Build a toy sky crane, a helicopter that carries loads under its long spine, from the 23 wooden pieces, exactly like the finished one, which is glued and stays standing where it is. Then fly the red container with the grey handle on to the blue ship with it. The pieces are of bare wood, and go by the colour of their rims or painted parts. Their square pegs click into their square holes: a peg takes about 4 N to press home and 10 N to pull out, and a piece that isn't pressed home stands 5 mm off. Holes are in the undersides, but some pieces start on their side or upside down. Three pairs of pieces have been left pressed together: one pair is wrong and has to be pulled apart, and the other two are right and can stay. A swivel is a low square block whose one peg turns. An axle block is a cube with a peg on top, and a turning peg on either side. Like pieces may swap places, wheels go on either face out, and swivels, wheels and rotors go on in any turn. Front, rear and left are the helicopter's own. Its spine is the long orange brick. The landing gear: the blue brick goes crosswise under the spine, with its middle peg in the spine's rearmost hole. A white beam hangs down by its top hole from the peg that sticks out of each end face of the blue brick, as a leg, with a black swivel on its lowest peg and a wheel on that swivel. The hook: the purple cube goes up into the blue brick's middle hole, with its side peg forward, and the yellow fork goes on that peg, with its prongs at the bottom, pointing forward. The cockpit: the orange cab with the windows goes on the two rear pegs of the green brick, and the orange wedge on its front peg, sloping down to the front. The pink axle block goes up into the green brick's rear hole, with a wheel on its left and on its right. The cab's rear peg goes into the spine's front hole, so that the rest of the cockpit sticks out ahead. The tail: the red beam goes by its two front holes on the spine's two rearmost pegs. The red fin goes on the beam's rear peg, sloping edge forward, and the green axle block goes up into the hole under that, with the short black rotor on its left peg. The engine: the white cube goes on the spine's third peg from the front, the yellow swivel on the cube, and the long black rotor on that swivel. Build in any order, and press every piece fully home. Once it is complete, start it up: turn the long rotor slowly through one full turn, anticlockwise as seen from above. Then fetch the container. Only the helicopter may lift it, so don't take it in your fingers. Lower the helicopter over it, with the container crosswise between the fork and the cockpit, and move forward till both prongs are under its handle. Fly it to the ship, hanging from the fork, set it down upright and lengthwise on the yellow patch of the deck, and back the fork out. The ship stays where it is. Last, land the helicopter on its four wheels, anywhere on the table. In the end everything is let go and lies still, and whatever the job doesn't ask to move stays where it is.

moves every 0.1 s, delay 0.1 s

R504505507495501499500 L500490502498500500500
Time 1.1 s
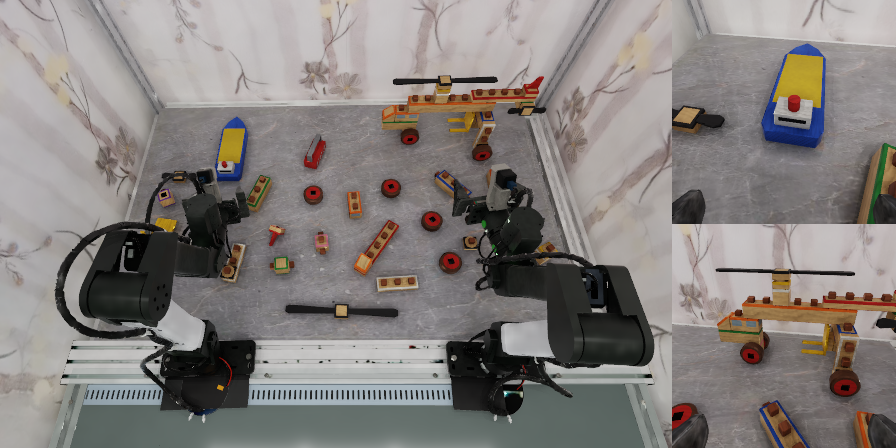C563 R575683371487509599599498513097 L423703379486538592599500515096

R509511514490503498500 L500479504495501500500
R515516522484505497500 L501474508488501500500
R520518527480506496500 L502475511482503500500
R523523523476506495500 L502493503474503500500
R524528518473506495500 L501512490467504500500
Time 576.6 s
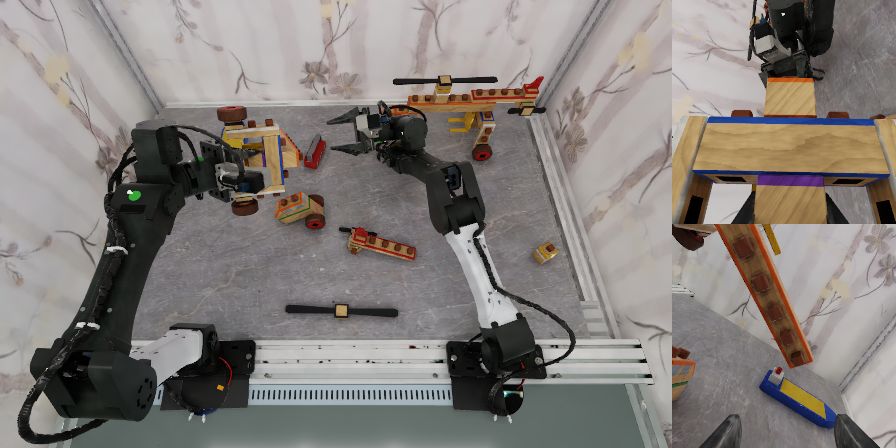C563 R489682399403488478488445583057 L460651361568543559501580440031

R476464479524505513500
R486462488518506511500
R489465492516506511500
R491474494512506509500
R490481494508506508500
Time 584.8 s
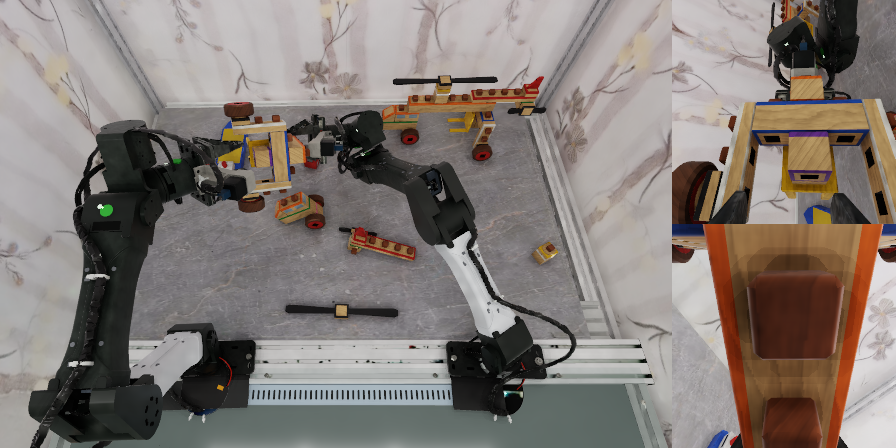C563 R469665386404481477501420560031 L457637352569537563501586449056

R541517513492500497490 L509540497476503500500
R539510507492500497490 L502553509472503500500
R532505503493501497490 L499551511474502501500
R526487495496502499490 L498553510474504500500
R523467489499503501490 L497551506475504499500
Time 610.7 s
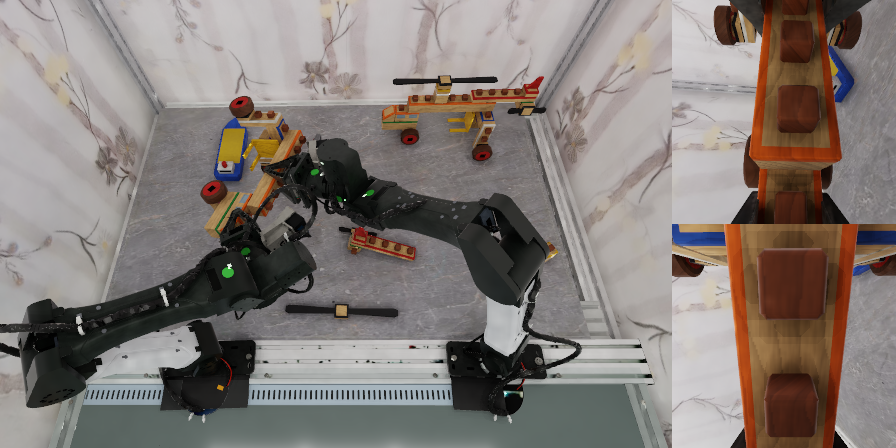C563 R461669365412528538523596482031 L449667340466526590524595482031

R502494493500496502490 L488499500501497507490
R503492492500495502490 L485499499501496508490
R503493492499495502490 L485500499501496508490
R503493492499495502490 L485500499501496508490
R503493492499495502490 L485500499501496508490
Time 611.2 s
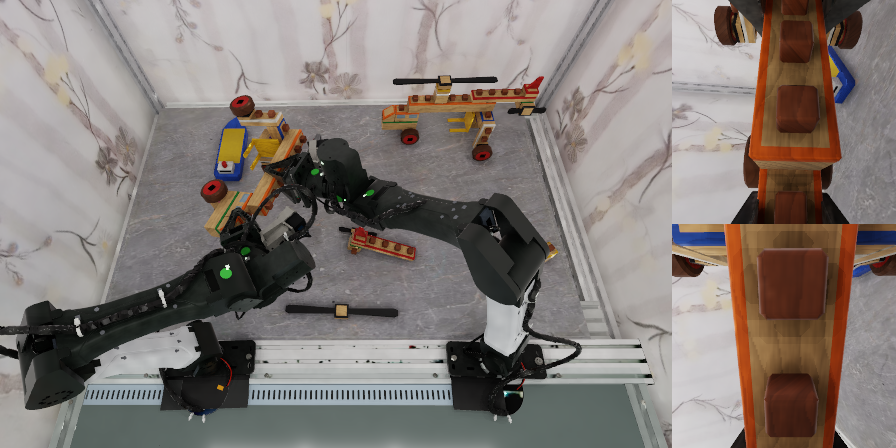C563 R461669365412528538523596482031 L449667340466525591524595482031

R503493491499495502490 L485500498501496508490
R503493491499494502490 L485500498501495508490
R503493492499495502490 L485500498501495507490
R502493491499495502490 L486500498501496507490
R502493491499494502490 L487500497500496507490
R502494490499494502490 L487500498500496507490
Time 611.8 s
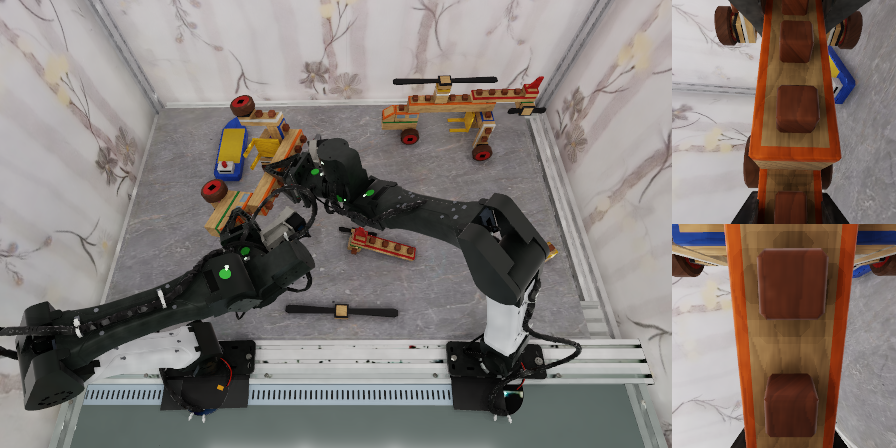C563 R461669365412528538523596482031 L450667340467525591524596482031

R501493490499494502490 L488499498501496507490
R500493489499495502490 L489499498501497507490
R500493490499495502490 L488498498501497507490
R500493491499496502490 L488498498501496507490
R501492492499496501490 L488497499501496507490
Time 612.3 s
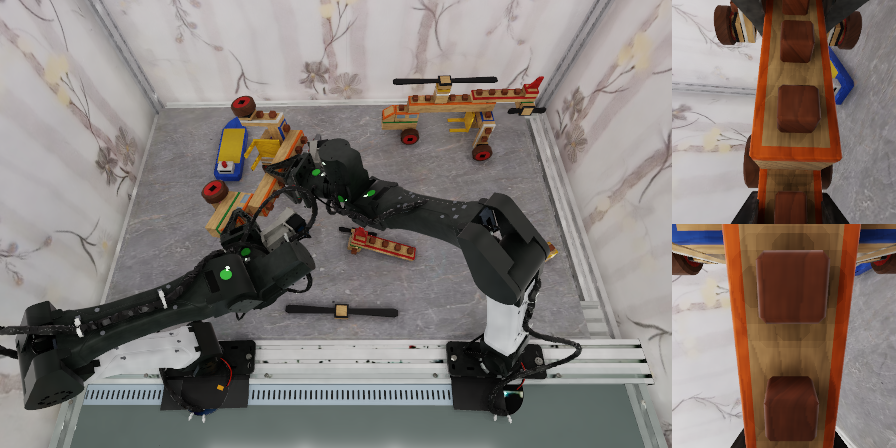C563 R461669365411528537522596482031 L450667340467525591524595482031

R500492492499496501490 L488497499501496507490
R500492492499496501490 L488497499501496507490
R500492492499496501490 L488497499501496507490
R499499498500500500490 L499496499501493504490
R497506505500503499490 L510495500502491501490
R497507507500504499490 L510492500503492499490
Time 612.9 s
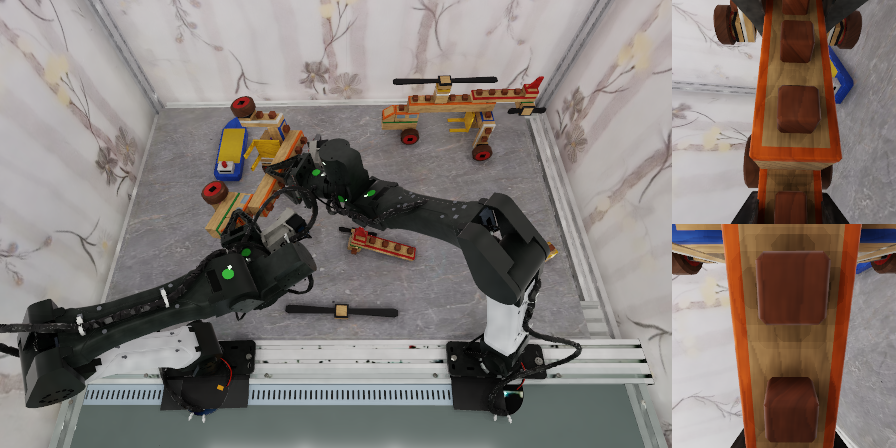C563 R462670365411528537522596482031 L450667340463525589522596483031

R496508507500504498490 L508492499504495497490
R493508502499504499490 L503493497504499500490
R493508503499505499490 L503492499505500503490
R494509505498506499490 L505492500503497501490
R494509505498506499490 L506492499500493498490
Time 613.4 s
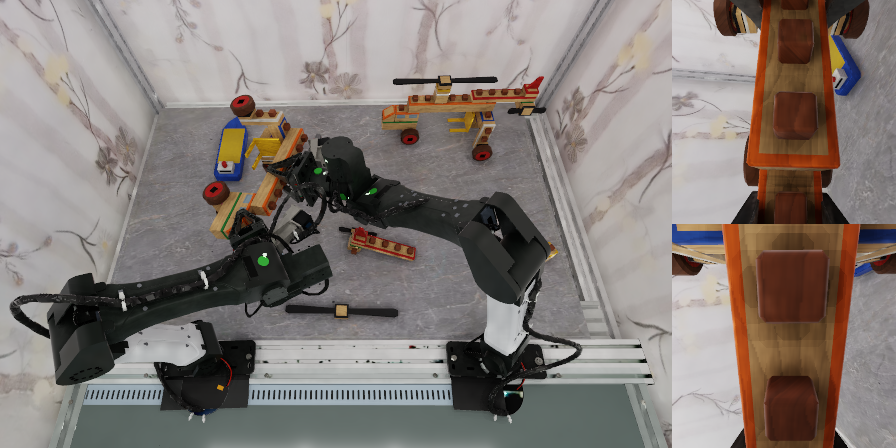C563 R462669366411527536523596485031 L451667340457522588522597486031

R495510506497506499490 L505493500499496493490
R495511505497506498490 L504496500499501488490
R495511504497505498490 L502497501501507489490
R496511505498505497490 L504498503504512491490
R501509509499504497490 L510496506506509498490
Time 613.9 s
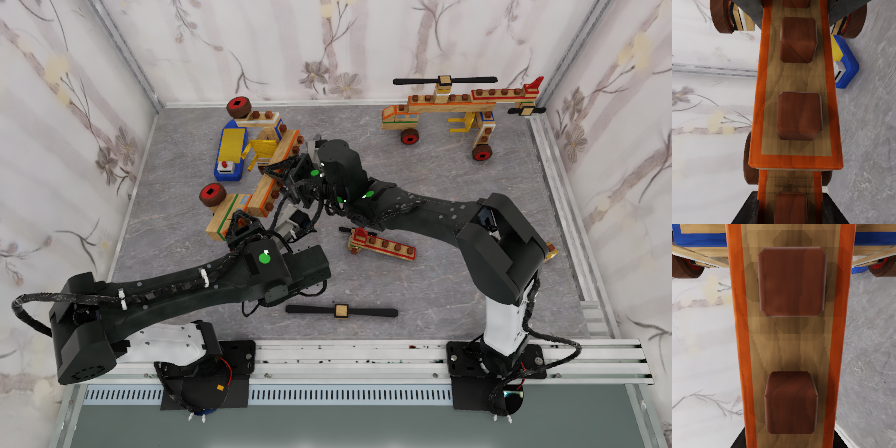C563 R459670364411527537522596483031 L448667339459526587523596483031

R505506511500503498490 L515493508507506503490
R507503510500503498490 L518489507506498504490
R505503506 L518490503504493502490
R504502505 L515488501502493496490
R502502503 L511488498501496490490
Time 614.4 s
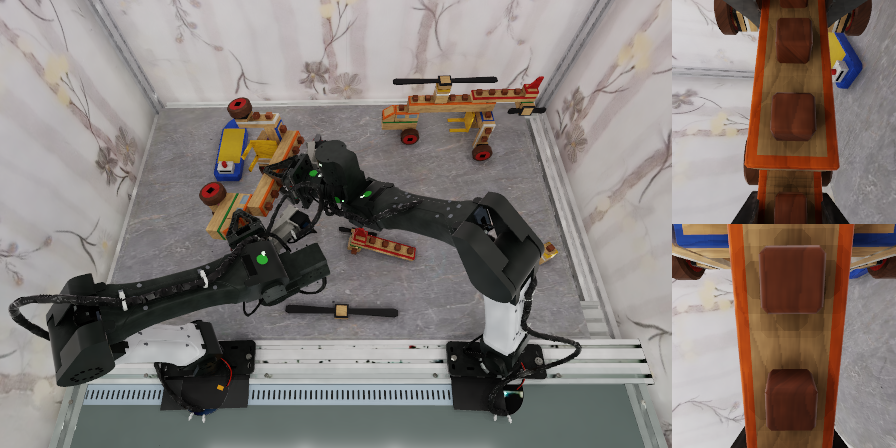C563 R461671367412528539523596483032 L451668341453523585520597485031

R498501498 L505490497502504488490
R499501499 L504491499503509487490
R501503501 L505492501505512493490
R504504503 L508493504507512498490
R505503504 L514491506507505503490
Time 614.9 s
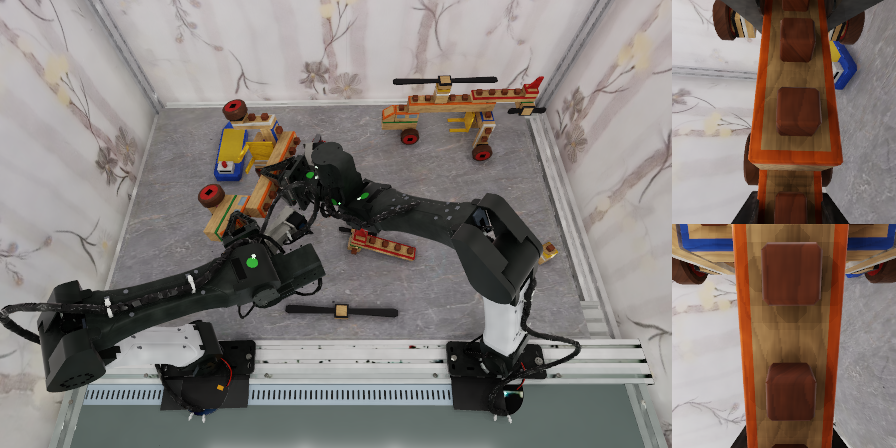C563 R459671365413528540523596483031 L448668339459526588524596483031

R505503504 L515489505506498507490
R504502503 L514488504505497503490
L510488501503498495490
R499497494499498502490 L500490497501500496490
R499495492499498502490 L497491497500500498490
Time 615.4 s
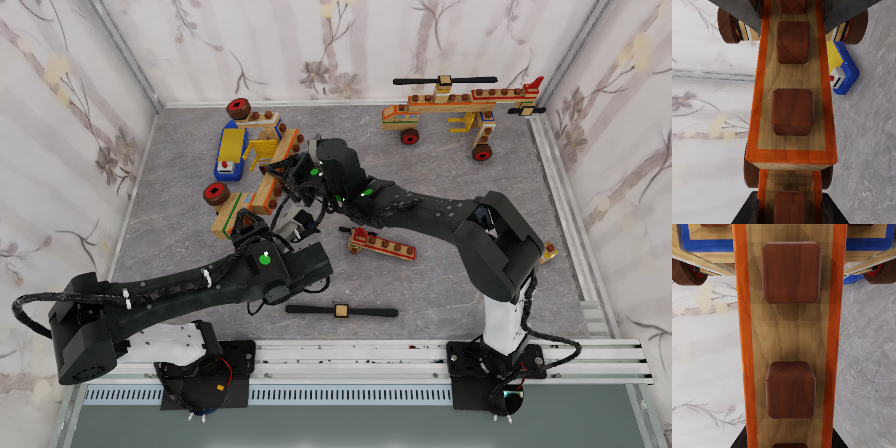C563 R461671367413529539524595483031 L451669341457523587522596485031

R500493491500497502490 L495493498500499499490
R501492490500496503490 L493494499500499500490
R501491490500496503490 L493494498500499501490
R502489489500496503490 L491496498499499502490
R503488488500495503490 L488498498498498504490
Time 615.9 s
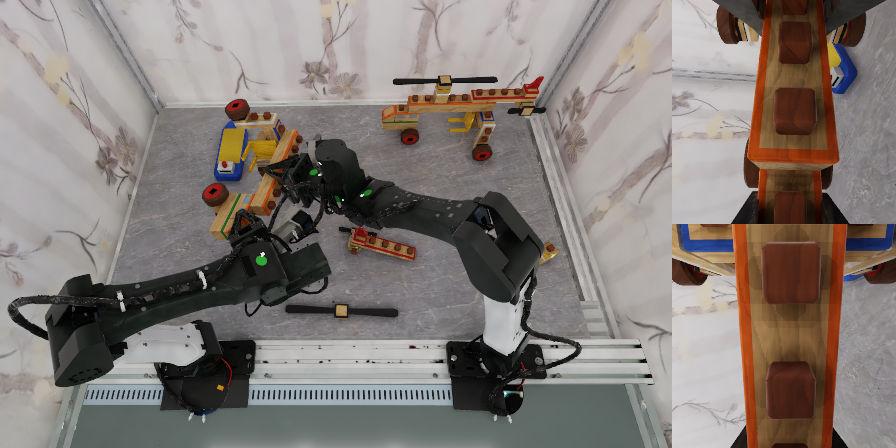C563 R460671366412529539524595482031 L451668340458524587523596484031

R504488488500495503490 L488498498498498504490
R504488488500495503490 L488498498498498504490
R504488488501495503490 L489498498498498504490
R504488488501495503490 L489498499498497504490
R504488488501495503490 L489498499499497504490
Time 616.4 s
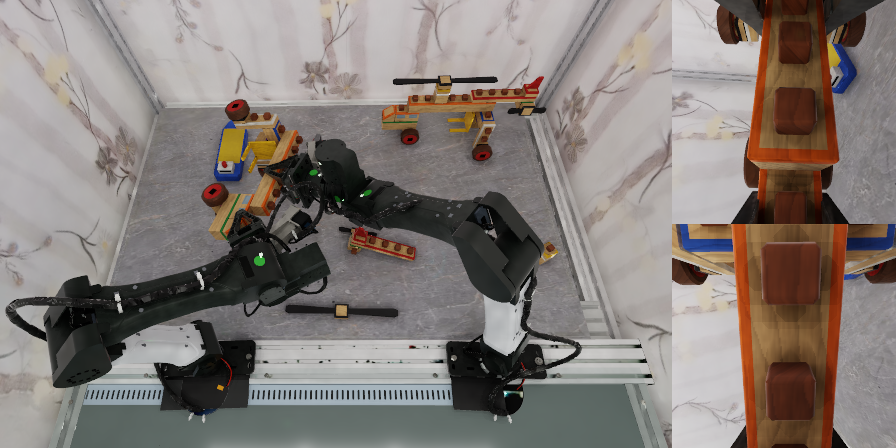C563 R460671366412529538524595482031 L451668340458525587523596483031

R504487489501495503490 L489498499499497504490
R504487489501495503490 L489498499499497504490
R504487489501495502490 L489498499499498504490
R504487489501495502490 L489498499499498504490
R504487489501495502490 L489498499499497504490
R504487489501495502490 L489498499499497504490
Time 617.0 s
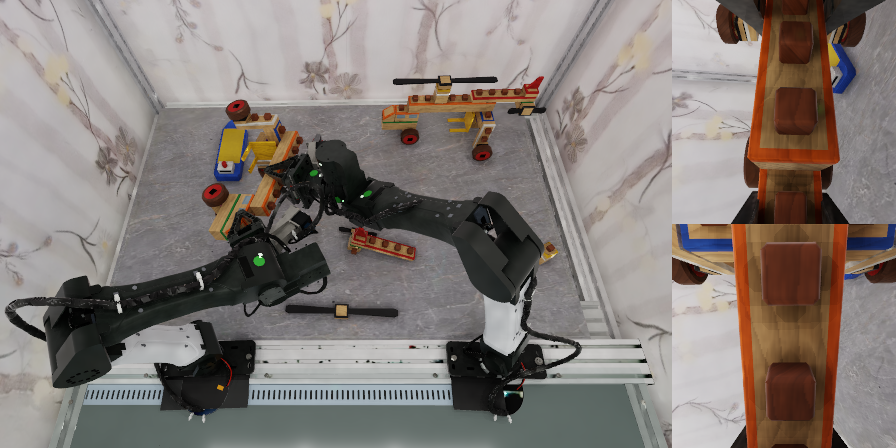C563 R460671366412529538523596482031 L451668340458525587523596483031

R504487489501495502490 L489498499499497504490
R503487489501495502490 L489498499499497504490
R503486489501495502490 L489497499499497504490
R503486489501495502490 L489497499499497504490
R502493495501497501490 L494498499500499502490
R500500500500500500490 L500500500500500500490
L499500500500500500519
L499500500500500500519
L499500500500500500518
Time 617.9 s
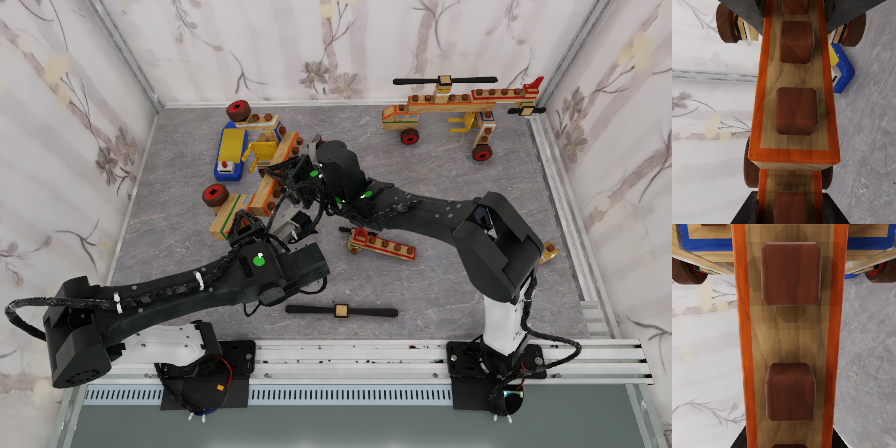C563 R461672366412529538522595479031 L449669340457526586523596483048

R499498499 L504499500
R497497497 L505500500
R497497497 L505500500
R498497498 L505500500
R498497499 L504500500
R499497499 L503500500
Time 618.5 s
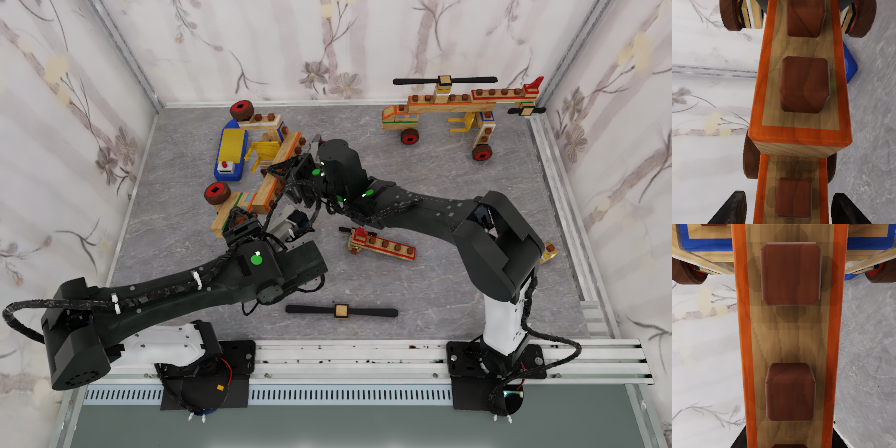C563 R461672367412529538523595479031 L449669340457526586523596483049

R499497499 L509497494
R499498499 L514495489
R499498499 L523492493
R499498499 L526490500
R506494505504502498490 L523491505501497499500
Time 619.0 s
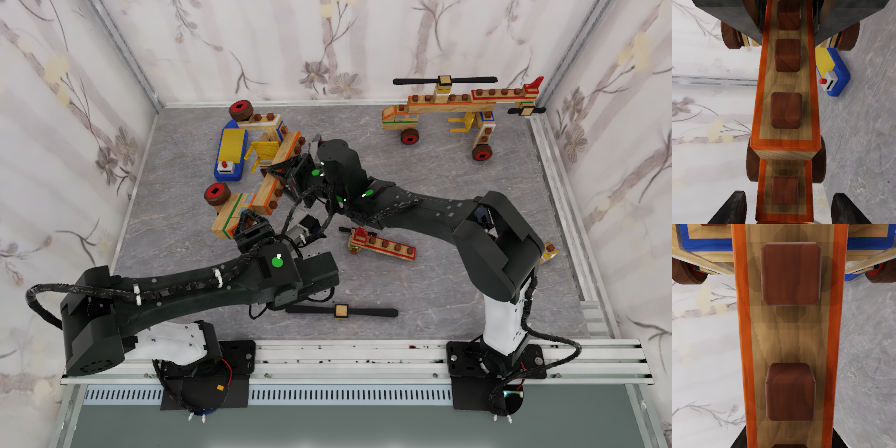C563 R461672367412529538523595480031 L456668339459525588521596482049

R514491511508504495490 L521492505
R525486519513506491490 L512495502
R535481525517509487490 L505496500
R542477528519510485490 L499497499
R547476530520511483490 L499498499
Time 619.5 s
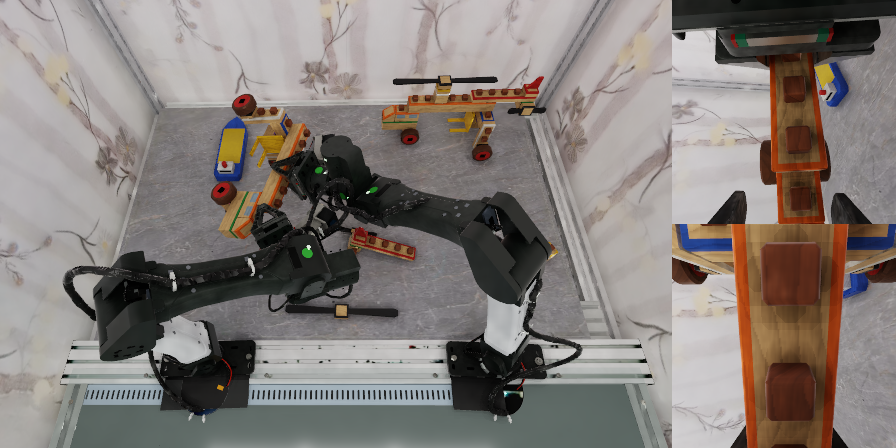C563 R466670370416532544531595491031 L462666340458525587523596484049

R548480527518511481490 L500498499
R547484523517510479490 L500498499
R547486520516509478490
R548486518515508477490
R536489513511506483490
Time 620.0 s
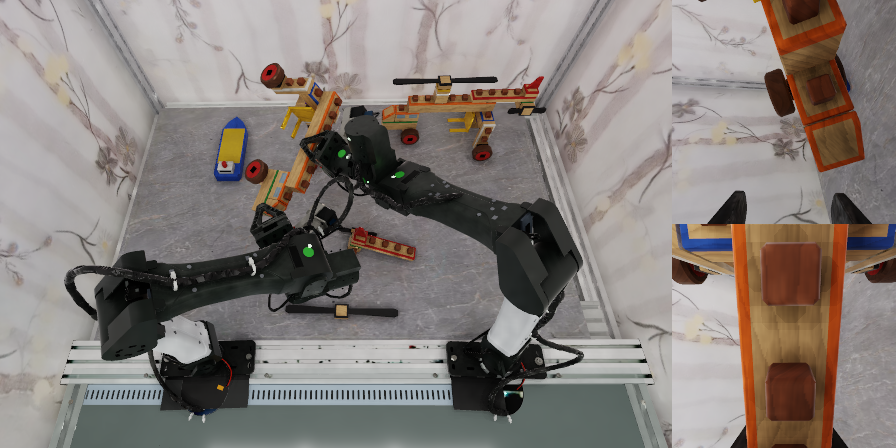C563 R484662379431537562553584509031 L462665340457524587523596484049

R537488512510506483490
R540486512511507482490
R533489509508506485490
R537485508509506484490
R542484509510507481490
